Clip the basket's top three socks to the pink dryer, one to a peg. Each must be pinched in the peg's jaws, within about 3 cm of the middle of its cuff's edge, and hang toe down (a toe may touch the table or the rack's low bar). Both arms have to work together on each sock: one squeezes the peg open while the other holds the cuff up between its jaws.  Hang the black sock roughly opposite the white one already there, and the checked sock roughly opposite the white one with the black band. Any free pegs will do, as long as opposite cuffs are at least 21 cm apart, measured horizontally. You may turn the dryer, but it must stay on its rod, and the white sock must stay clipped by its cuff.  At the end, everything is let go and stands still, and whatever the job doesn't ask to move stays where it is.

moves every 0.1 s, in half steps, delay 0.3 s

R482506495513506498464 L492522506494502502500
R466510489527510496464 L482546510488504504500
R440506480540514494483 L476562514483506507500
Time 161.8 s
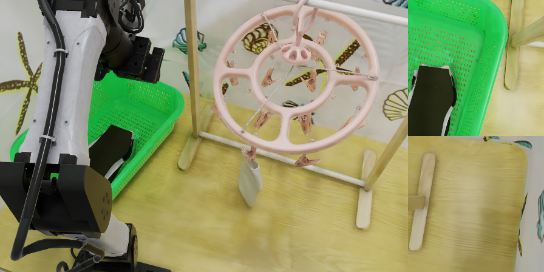C551 R629621346509588547598501480083 L468620382513589544597498477092

R428492477550514495500 L475564520483508507500
R424496477552512498500 L475562520486510507500
R425504483553510502500 L473562521486510507500
R425510486552508505500 L472562519486510507500
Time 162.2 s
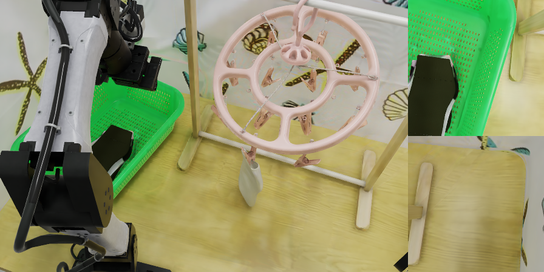C551 R622625342519576562596497474057 L465630383511594534597498476092

R422512486551504506500 L470564520486510507500
R422510488552500505500 L469564519484510509500
R421510494552494505500 L469564519484510509500
R421510501551486506500 L468564520485510510500
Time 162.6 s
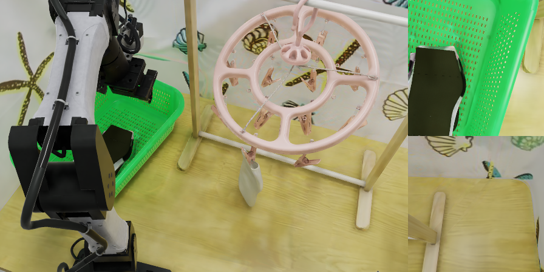C551 R613627339525559577595500469057 L462640385509596525596497474092

R422514507548480506500 L466564518485510510500
R427512514543474507500 L465564517485510510500
R426510517541468506500 L465566517484510509500
R428510523536460507500 L465566517482510510500
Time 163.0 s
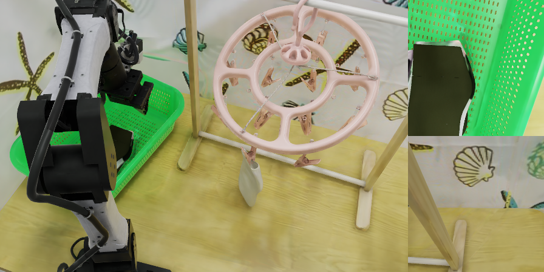C551 R602630338524531592596503474057 L458652388507599513595497470092

R427512524533456506500 L464566518482510510500
R429514527529452507500 L464566518482510510500
R432514525525452507500 L464564515485508510500
R448514516514464510500 L471546510490508507500
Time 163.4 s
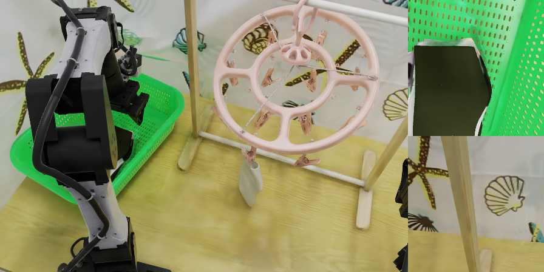C551 R595631342511512599599504488057 L454661390504600503594497467092

R450516515508464509500 L479524505496506505500
R454512517511464505500 L486508505
R461514514506468505500 L489504505
R466520514501472509500 L491504504
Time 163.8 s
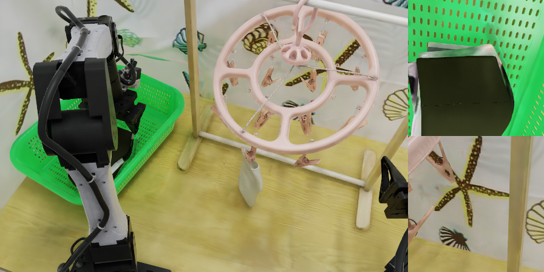C551 R586632346490498599599501510057 L451669392501600496593497464092

R467514513503472508500 L491504504
R469514512503474505500 L491504504
R476518507498480508500 L492502503
R476516507497480507500 L496502501
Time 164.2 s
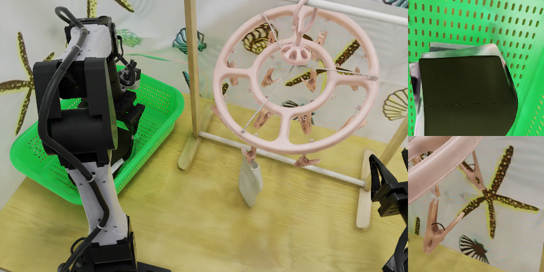C551 R583632348478493597598498522057 L451670392501600496593498464092

R476510507501480504500
R474514508501480504500
R476516507499480506500
R481512504498486504500
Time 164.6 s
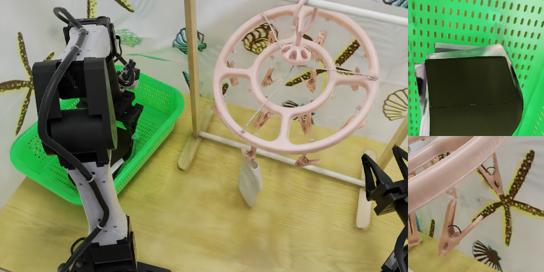C551 R580633350469490594595498531057 L450670392500600497593498463092

R487510502496490505500
R489506498497492502500
R492504498498494501500
R492504498
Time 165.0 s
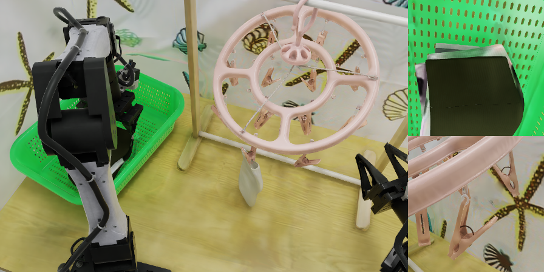C551 R578635351464490593593498536057 L450670392500600497593498463092

R492504498
R494504499
R494502499
hold
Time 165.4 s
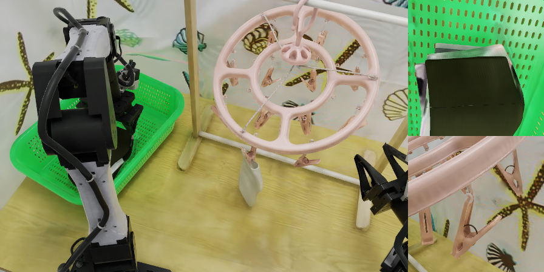C551 R578635351462490592593499538057 L450670392500600496593498463092

hold
hold
hold
hold
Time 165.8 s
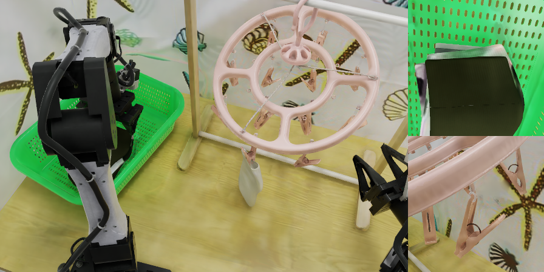C551 R577635350462490592592499539057 L450670392500600496593498463092

R495492518507514503493 L502522506500496500500
R489484534512528504493 L502544511500492500500
R499476547518544505500 L503554505497492499500
R520468554521560502500 L504552499494492499500
R537474557516556501500 L504542499497494499500
R548480559508546502500 L504540499
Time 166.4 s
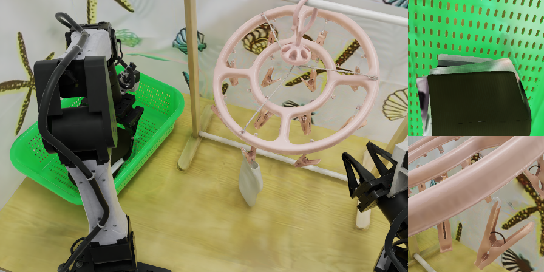C551 R569634355463485591592501538050 L449677394500600497593499464092

R545486559502536499500 L503524498
R529474556505524497500 L505510497
R521458537504512524500
R520460522500502553500 L504498502
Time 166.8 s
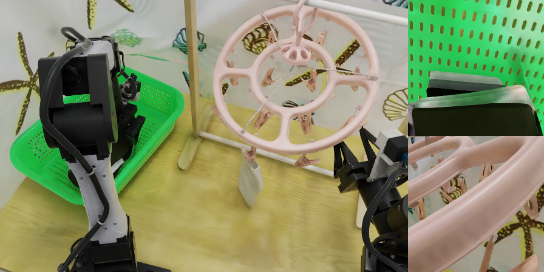C551 R571635363478484596597503523050 L449683394500600496594498465092

R517462510500500549471 L503498501
R513460505506502533471 L504498502
R512464506506504515486 L504498502
R512464506507506507500
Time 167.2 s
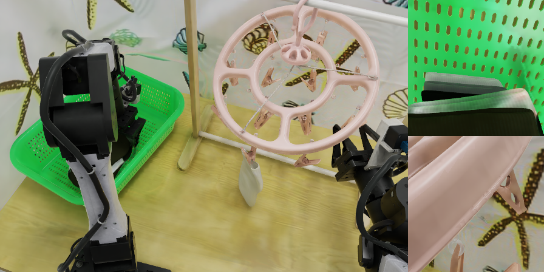C551 R572634366480483597596519523035 L449683393500600496594498466092

R511464505509506503500
R511464505508506502500
R489470484505504497500
R464478459500500490500
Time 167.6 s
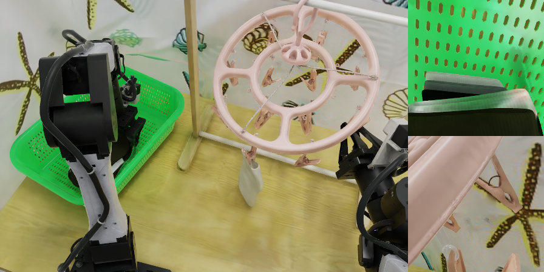C551 R572634366482483597594526522022 L449683393500600496594498467092

R465478456505500489500
R464476452507502483500
R460496452496504481500
R469492458500506483500
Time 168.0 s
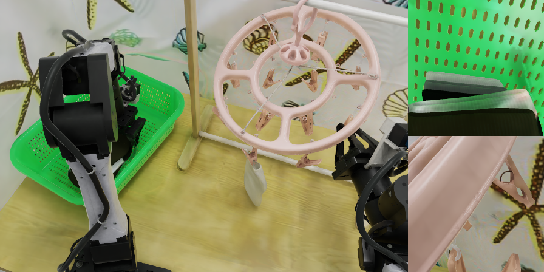C551 R566630361479483596594525525022 L449683393500600496595498467092

R469474463508508480500
R462478466502510479500
R469486473502510482500
R472484480504514481500
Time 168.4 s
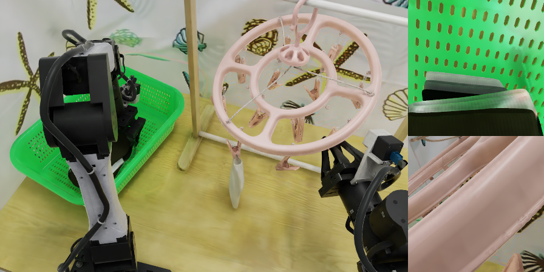C551 R556631354473490596594520528022 L449683393500600496595498467092

R465488488500516478500
R470494492498514480500
R468500507495518479500
R460498513495518479500
